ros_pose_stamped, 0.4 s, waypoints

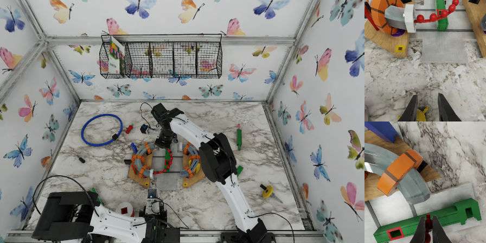R 393 37 68, 9 27 -96, 95 -30 0, 12. L 129 45 39, 78 0 -62, 0 -100 0, 28. Camera -122 -60 883, 63 0 -78, 0 -100 0
right_pose: {position: {x: 0.3931, y: 0.0374, z: 0.0682}, orientation: {x: -0.799, y: -0.585, z: -0.115, w: 0.083}}
right_gripper: {position: 0.0118}
left_pose: {position: {x: 0.1286, y: 0.0450, z: 0.0392}, orientation: {x: 0.901, y: 0.002, z: 0.435, w: 0.002}}
left_gripper: {position: 0.0285}

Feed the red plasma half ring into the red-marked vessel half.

right_pose: {position: {x: 0.3893, y: 0.0435, z: 0.0651}, orientation: {x: -0.803, y: -0.581, z: -0.103, w: 0.081}}
right_gripper: {position: 0.0000}
left_gripper: {position: 0.0290}
